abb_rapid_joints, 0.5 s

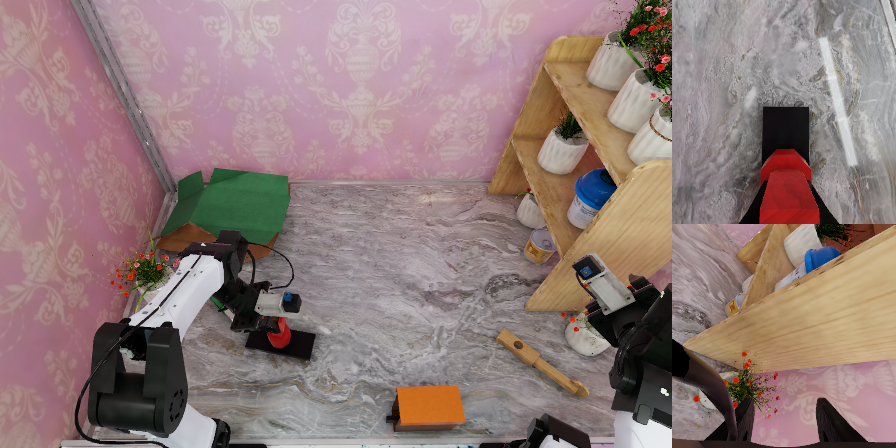R joints -29 33 53 -44 -5 -61, 212 -403 305, 83 -38 -42, 12 -60 79, 46. L joints -5 89 62 -66 31 95, 241 196 105, -10 -52 -85, -98 17 1, 22. Camera -117 69 891, 62 0 -78, 0 -100 0
T_ROB_R: MoveAbsJ [-29.3,33.3,53.4,-44.1,-4.7,-60.9], vmax, fine, tool0;
T_ROB_R: g_MoveTo 45.8;
T_ROB_L: MoveAbsJ [-5.3,88.5,61.9,-65.7,31.2,95.1], vmax, fine, tool0;
T_ROB_L: g_MoveTo 22.0;

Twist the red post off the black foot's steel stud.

T_ROB_R: g_MoveTo 45.4;
T_ROB_L: MoveAbsJ [-18.1,77.5,59.7,-64.3,32.7,79.9], vmax, fine, tool0;
T_ROB_L: g_MoveTo 8.7;
